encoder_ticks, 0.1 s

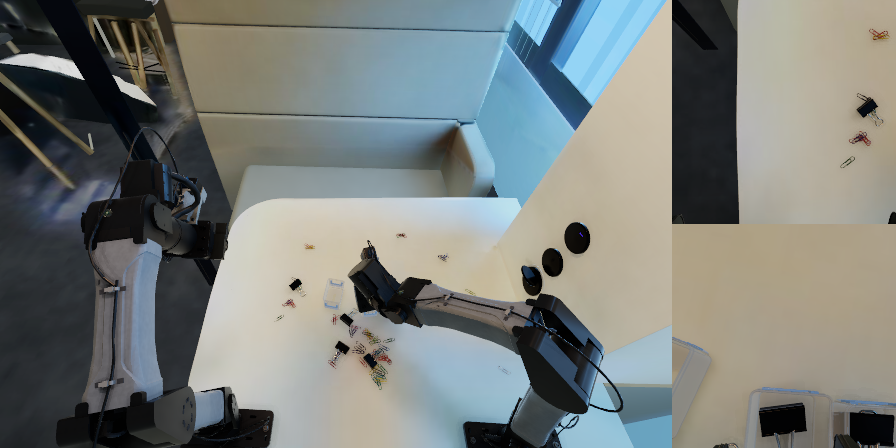R joints 53 104 67 -22 22 31, 314 -1 88, 59 16 -79, 27 -96 1, 45. L joints 13 77 98 -84 6 10, 276 357 316, 47 0 -88, 2 -100 1, 92. Camera -87 72 846, 63 2 -78, 5 -100 1
2652,3233,2813,1802,2301,2395,45,2200,2927,3168,1095,2120,2165,92

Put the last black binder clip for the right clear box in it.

2706,3219,2871,1659,2345,2548,54,2200,2927,3168,1095,2120,2165,92
